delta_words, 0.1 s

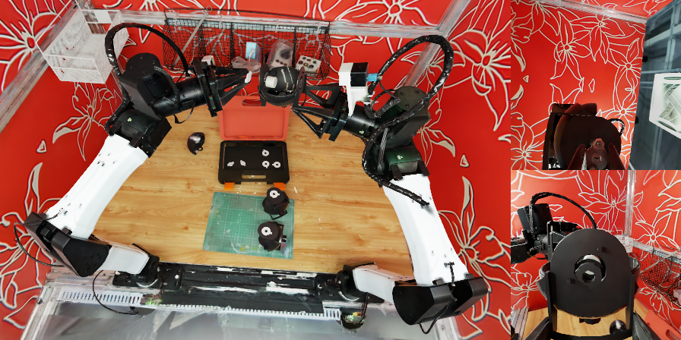R 110 393 421, -93 -9 37, 37 1 93, 59. L -17 371 462, 94 -12 33, -16 -98 11, 17. Camera 897, 2 84 54, 100 -2 0

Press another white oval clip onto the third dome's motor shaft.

R right 0 tipaway 0 close 11 L down 1 tipaway 0 close 5
